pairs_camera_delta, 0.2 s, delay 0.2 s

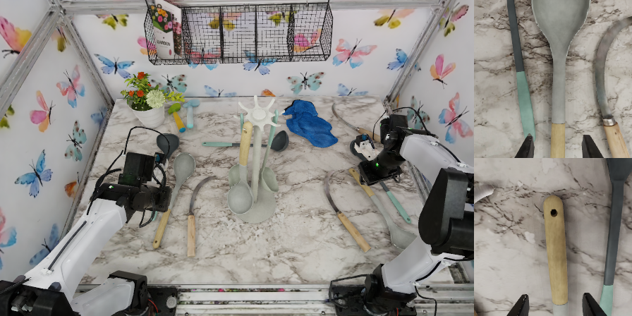R 407 64 870, 4 44 90, 96 -27 9, 43. L -217 107 812, 8 11 99, 98 18 -10, 35. Camera 835, -2 -56 -83

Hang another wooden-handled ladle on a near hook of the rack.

R: position x=+0 y=+0 z=+0 grip=+1 | L: position x=+3 y=+8 z=+19 rotation rx=-1.1 ry=+1.0 rz=-0.1 grip=+1
